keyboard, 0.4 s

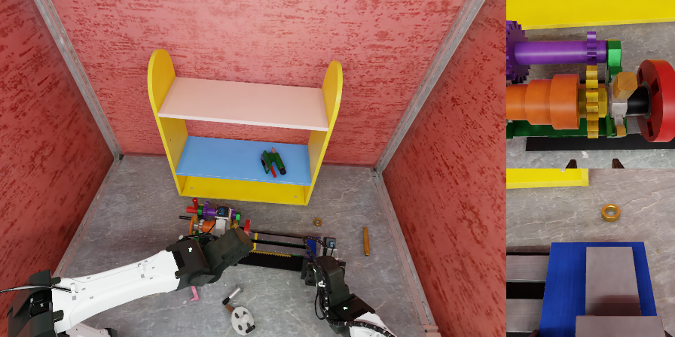R 227 790 327, 8 58 81, 99 0 -10, 72. L -60 696 341, 8 70 71, 99 0 -11, 22. Camera 882, 2 75 66, 100 -3 0

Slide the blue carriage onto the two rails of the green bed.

R> a12 w1 x41
